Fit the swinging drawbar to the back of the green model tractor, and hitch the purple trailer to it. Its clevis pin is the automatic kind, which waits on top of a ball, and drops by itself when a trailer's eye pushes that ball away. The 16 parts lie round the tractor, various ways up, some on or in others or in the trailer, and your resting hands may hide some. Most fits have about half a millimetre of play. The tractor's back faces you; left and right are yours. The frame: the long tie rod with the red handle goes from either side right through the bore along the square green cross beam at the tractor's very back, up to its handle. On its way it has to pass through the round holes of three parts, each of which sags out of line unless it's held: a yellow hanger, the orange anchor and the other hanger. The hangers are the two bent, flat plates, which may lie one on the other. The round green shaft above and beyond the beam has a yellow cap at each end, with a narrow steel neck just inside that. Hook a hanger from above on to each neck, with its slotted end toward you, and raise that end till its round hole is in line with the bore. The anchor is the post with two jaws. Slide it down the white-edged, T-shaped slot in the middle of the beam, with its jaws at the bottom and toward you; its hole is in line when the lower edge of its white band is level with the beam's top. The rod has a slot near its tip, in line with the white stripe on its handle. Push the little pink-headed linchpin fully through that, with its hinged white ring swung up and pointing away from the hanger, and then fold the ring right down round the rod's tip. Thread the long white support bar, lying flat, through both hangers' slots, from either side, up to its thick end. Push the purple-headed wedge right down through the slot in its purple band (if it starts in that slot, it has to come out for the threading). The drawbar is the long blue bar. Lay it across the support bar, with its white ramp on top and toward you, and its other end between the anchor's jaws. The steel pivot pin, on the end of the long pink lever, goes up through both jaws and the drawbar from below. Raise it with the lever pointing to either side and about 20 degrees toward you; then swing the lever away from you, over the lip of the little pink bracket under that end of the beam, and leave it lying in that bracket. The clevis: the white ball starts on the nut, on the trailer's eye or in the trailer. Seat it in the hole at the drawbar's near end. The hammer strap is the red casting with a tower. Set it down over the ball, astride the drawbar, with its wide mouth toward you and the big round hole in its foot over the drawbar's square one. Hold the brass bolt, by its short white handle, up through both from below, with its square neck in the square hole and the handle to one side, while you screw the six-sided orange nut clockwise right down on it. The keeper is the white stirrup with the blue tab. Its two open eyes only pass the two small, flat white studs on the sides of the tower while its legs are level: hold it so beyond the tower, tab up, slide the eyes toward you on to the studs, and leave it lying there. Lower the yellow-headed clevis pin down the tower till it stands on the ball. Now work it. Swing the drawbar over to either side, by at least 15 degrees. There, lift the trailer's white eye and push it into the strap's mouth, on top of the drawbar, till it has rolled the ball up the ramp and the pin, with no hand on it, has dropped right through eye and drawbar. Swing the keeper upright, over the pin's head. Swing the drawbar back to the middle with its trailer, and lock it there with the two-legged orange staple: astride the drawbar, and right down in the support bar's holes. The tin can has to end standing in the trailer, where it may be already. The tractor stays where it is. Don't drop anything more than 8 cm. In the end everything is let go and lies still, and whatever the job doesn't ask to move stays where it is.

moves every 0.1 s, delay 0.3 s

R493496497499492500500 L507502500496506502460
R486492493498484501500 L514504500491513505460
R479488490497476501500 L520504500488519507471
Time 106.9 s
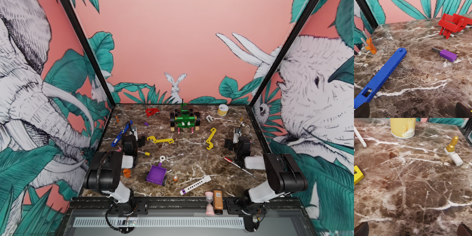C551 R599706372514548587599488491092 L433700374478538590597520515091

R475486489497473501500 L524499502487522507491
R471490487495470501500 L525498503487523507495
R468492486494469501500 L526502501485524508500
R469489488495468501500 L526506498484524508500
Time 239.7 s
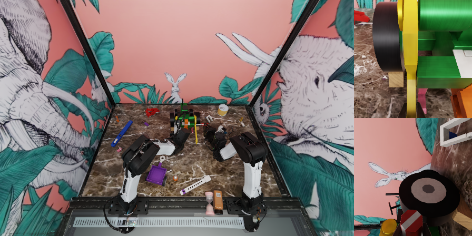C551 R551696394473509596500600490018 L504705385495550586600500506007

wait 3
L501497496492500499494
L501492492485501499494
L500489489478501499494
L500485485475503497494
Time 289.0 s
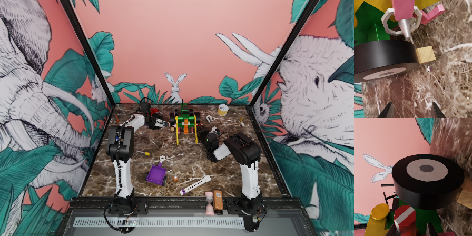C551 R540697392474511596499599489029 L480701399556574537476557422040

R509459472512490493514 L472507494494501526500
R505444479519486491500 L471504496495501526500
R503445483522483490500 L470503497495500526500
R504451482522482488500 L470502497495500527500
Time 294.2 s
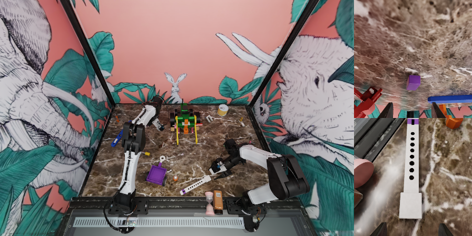C551 R554709312435571473457496590053 L451707405462589527445502417040

R502497497
R501498497
R501499496
R501500497 L500502499
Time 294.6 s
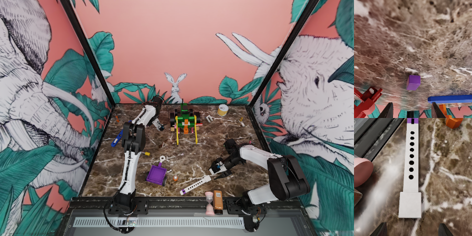C551 R554709312435571473457494590053 L451707405462589527445502417040

R501500497 L500502499
L500502499
L500502499
L500502499
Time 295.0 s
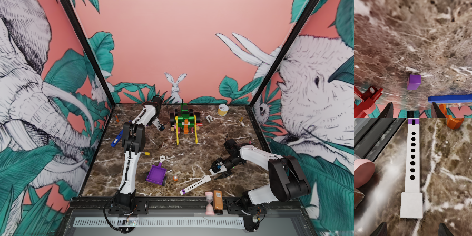C551 R554708311435571473457495590053 L451707405463589527445502417040

L500502499
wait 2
R497506499 L495508501499501499500
R494512498499500500500 L492514503498502499500
R492515499 L489518504497502499500
R492513502 L489517503497502499500
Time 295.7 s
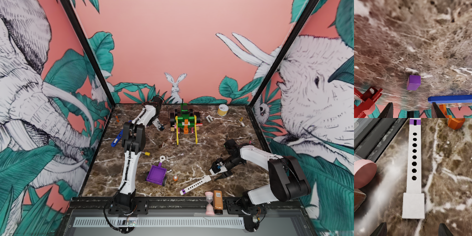C551 R554708311436571472457496590053 L451707405463589527445502417040

R492512504 L492514503
R492511504 L496510503
R492511504 L497510503
R492510503 L496512502
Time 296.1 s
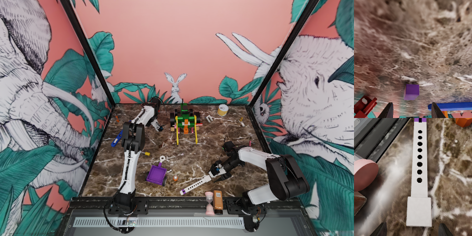C551 R553712309436571471456497590053 L449712406464590525444500417040

R492510504 L495513501
R492509503 L494513501
R493508503 L495510501
R494505504 L496507501
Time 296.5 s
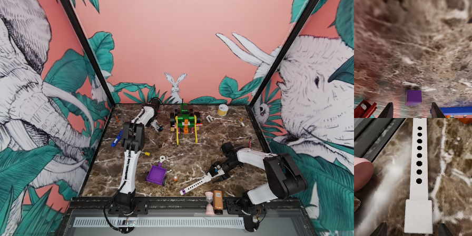C551 R552714308436572471456497590053 L449714407464590525443501418040

R495503504 L497504500
R496502503 L497503500
R496502503 L497503499
R496502503
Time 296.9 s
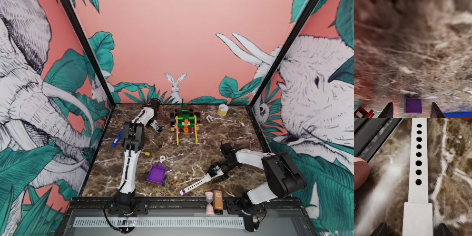C551 R551716308436572472456496590054 L448716407464590525443501418040

R496502502
R497500502
R497499501
R498499501
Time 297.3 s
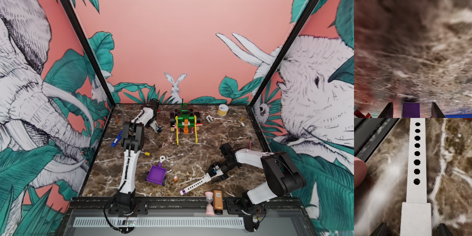C551 R551717309437572472456497590054 L447717407464590525443500418040

hold
hold
hold
hold
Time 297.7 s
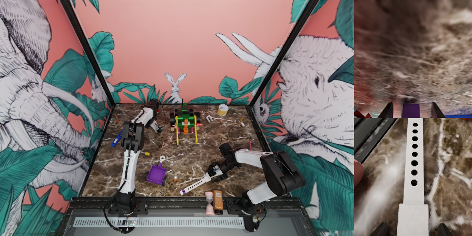C551 R550717309436571472457496590054 L447717407464590525443500418040

hold
R500499500499500499460 L501499500499500500460
R500499500499500499460 L501499500499500500460
R500499500500500499464 L501499500500500500484
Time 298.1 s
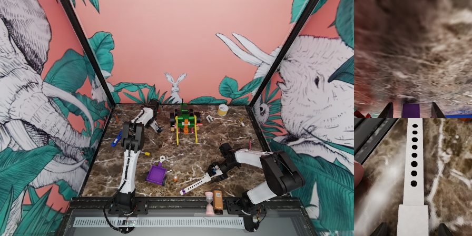C551 R550717309436571472457497590054 L447717407464590525443500418040

R500499501500500499471 L501498501500500500486
R500499501500500499471 L501498501500500500486
R501499501500500499471 L501498501500500500486
hold
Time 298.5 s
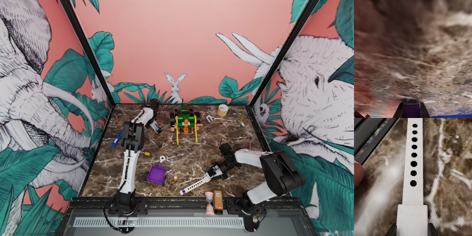C551 R550717309436571472457497590030 L447717407465590525443500418015

hold
hold
hold
hold
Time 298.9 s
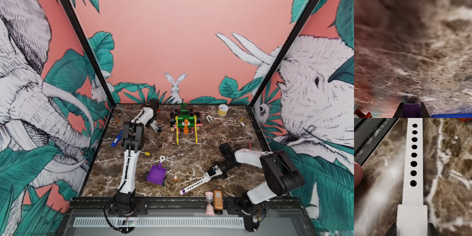C551 R550716309436571471457497590030 L447717407465590525443500418015

hold
hold
R500485500 L500486500
R500471500 L499472500
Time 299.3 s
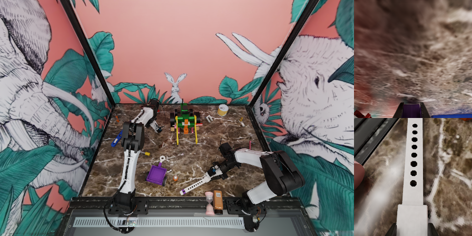C551 R550717309436571471457498590030 L447717407465590524443500418015

R500458501 L505467495499498496490
R501453499499501501490 L510470489497497492490
R503460494497502500490 L512478483495496490490
R507462496495504499490 L513483480495495487490
R509462502495505499490 L515485479495494485490
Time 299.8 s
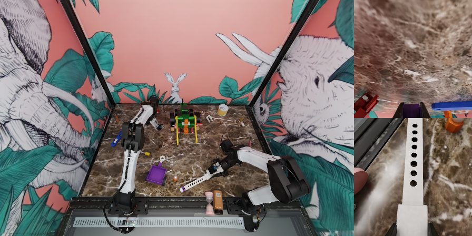C551 R549708311436572474457494590030 L448710408466591525443502418015

R510459509495507500490 L518484479496494484490
R508470506496506500490 L514481485499494487490
R511475509496505500490 L514477486500494487490
R514477516496506500490 L515474486500494485490
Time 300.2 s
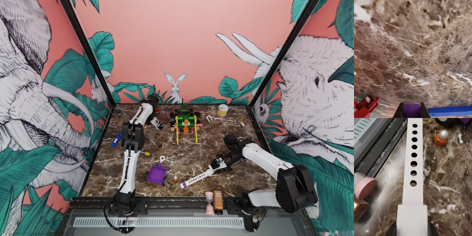C551 R551695313435572476460495591030 L452709403475595518446502416015

R517474527498507501490 L517473483499493484490
R513483520498505501490 L513476485499494487490
R515491519498504501490 L513477484499494486490
R518496522497504501490 L513478483498493485490
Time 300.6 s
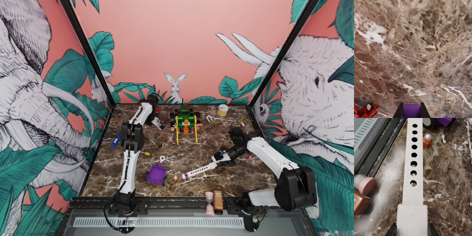C551 R554686319433572480467497595030 L457708400486598514450505414015

R523496533498505501490 L515478481498493483490
R518498526500503501490 L512478485499493486490
R518503523500503501490 L513478484499493486490
R520507523500503501490 L515477485499493485490
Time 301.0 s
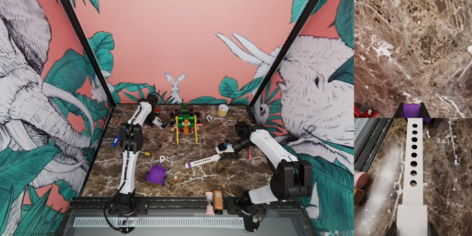C551 R560682328432571484475498597030 L461705396497599510455508411015

R524510531499504501490 L517477482498493483490
R519509525 L513478486499494486490
R518511523500502501490 L514477486499494485490
R520514523500502501490 L515477485499493484490
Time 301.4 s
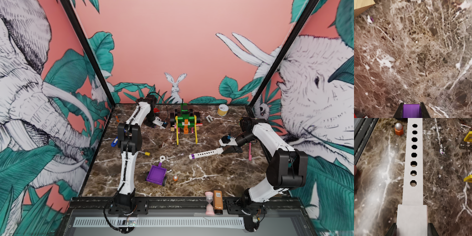C551 R566683338431571487481499598030 L465704392509599507460509409015

R524518530500504501490 L517477483498493482490
R520516523500503501490 L514477488500494485490
R519517522501502501490 L516476490501494485490
R520519525502502501490 L517477489500493484490
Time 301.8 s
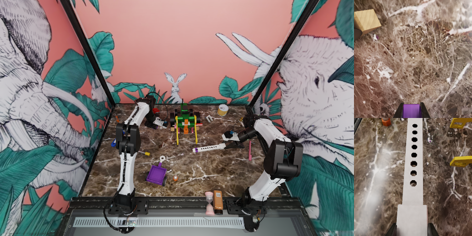C551 R572686347430571490485499599030 L469702388520598503466510407015

R524524531503503501490 L519476486499493482490
R519521525502502500490 L515477491501494484490
R518523524503502500490 L516476491501493484490
R518524526503502500490 L517476490501493483490
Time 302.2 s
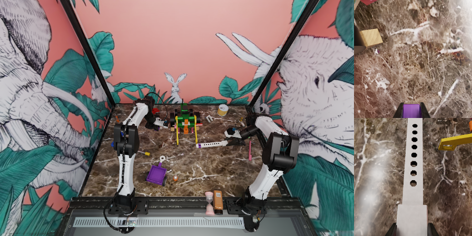C551 R578691354429570492489501599030 L473700384531595500471510405015

R522530530503503501490 L519475488500493482490
R518526523502502501490 L516476491501494484490
R504524520 L520474489500493481490
R491521518503501501490 L524472485499491477490
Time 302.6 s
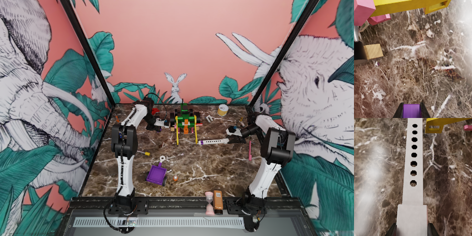C551 R584698362429570494493500600030 L477698380542591499477510403015

R490516515 L529470480498490474490
R491512510 L532467481498490472490
R494508505 L525469489500493477490
R496506502 L525470491501493478490
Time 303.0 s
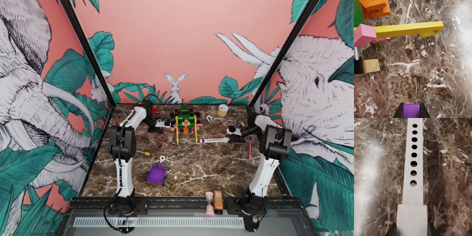C551 R587705368429570497495499600030 L482696375555584498485508401015

R496506501 L524472491501494479490
R496506500 L523474487500494480490
R496505499 L518473493502496483490
R496504499 L517474494502497485490
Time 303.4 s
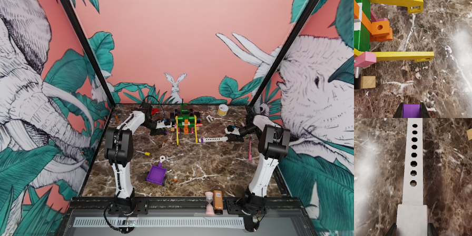C551 R586706370430571498495497600030 L488692371569572500495505400015

R497502499 L516476494502497486490
L515478492502498487490
L515477491502498487490
L514476493503498487490
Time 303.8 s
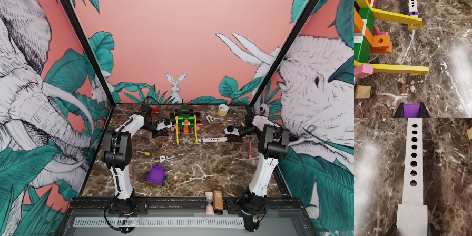C551 R585707370428570498496498600030 L492690368577564502501502400015

L513477492502498487490
L513477493503499488490
L511479494503500490490
L508480496504500492490
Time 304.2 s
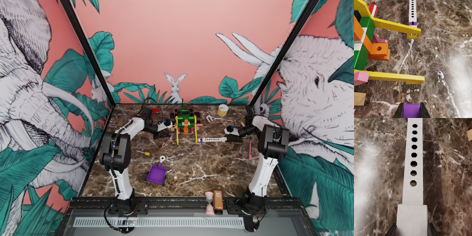C551 R585707370428569498496498600030 L494689366581558504505500400015

L506481496504501493490
L505482495504501494490
L505483495504501495490
L504483495504501495490
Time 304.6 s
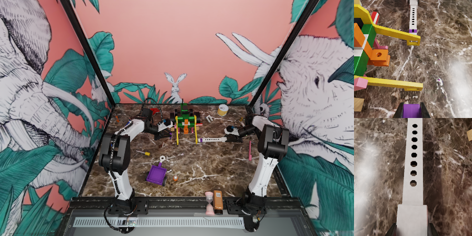C551 R585707370428569498496498600030 L496688366584554505506499400015

L504485496503501496490
L503491498502501497490
L502498499
L501502499
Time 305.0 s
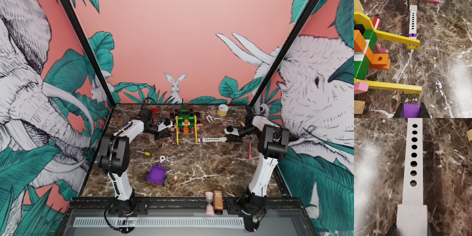C551 R585707370428569498496498600030 L497685365585552506506501400015

L500503499
L500502500
hold
hold
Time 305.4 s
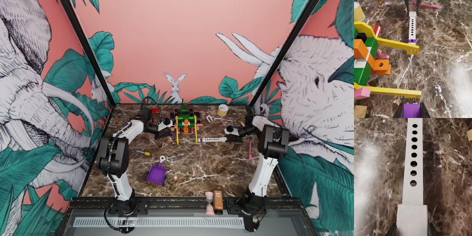C551 R585707370428569498496498600030 L497683365587550506506502400015

hold
R498500500
R495501500501499500490
R493501501
R492500502
R494499503
R494498503
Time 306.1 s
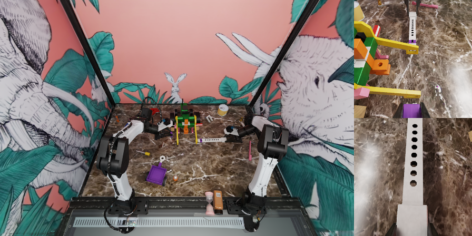C551 R584708369428569497495499600030 L497683365587550506506502400015

R493496503
R492495503
R492494503503500500490
R493493504503499500490
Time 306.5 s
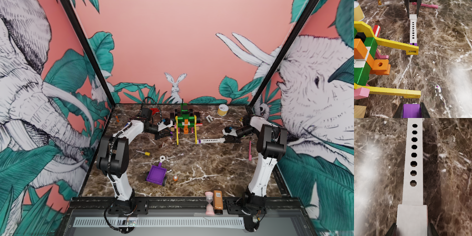C551 R582709369428569497495499600030 L497683365587550506506502400015

R493492504504499500490
R493491503503499500490
R493491503503499500490
R496492502503499500490
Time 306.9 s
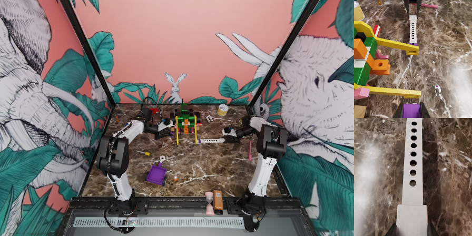C551 R582710369428569497496500600030 L497683365587550506506502400015

R501493500
R504496500
R504497500
R504498500
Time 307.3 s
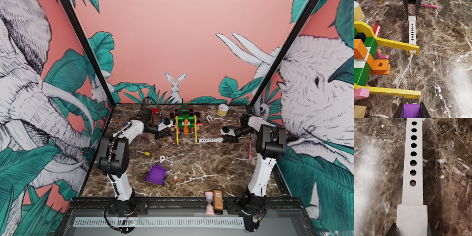C551 R579709370428569497494498600030 L497683365587550506506502400015

R503498500
R502498500
R502498500
R502498500
hold
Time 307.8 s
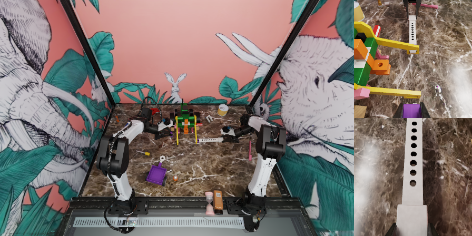C551 R579708370428569497494498600030 L497683365587550506506502400015

hold
hold
hold
hold
hold
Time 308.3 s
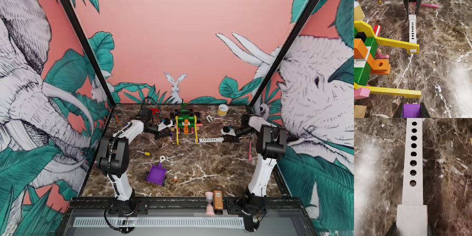C551 R580708370428569498494497600030 L497683365586550506506502400015

R488499499
R477499499
R469500499
R461501501
R453503501
R448504502
R454504501
R457504501500499503490
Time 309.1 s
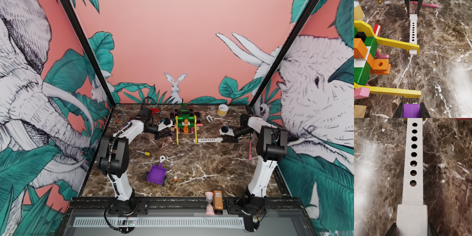C551 R575707368430571499496497600030 L497683365586550506506502400015

R462503501500499503490
R471503501501500503490
R475503501501500503490
R477503501501500503490
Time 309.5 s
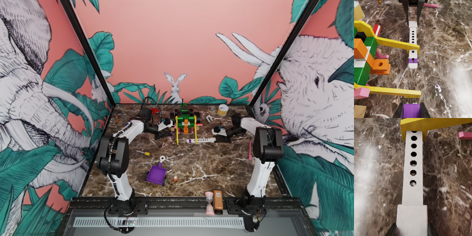C551 R565707368430571498495498600030 L497683365586550506506502400015

R475503502501499503490
R475503502501499503490
R477503502501499503490
R477503502501499503490
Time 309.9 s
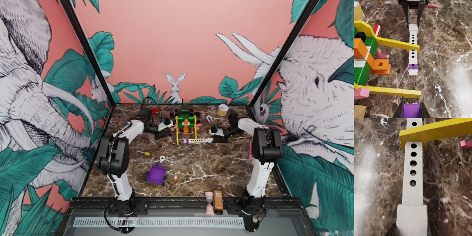C551 R561707368430571498496498600030 L497683365586550506506502400015

R479503502
R482503502
R485502502
R487502502
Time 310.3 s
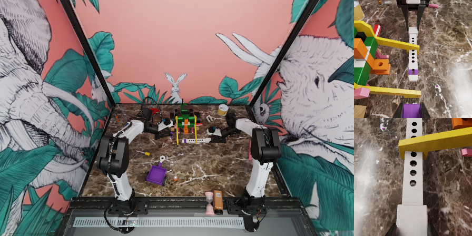C551 R557707368430571498495498600030 L497683365586550506506502400015

R488503502
R490502502
R493502502
R495501502
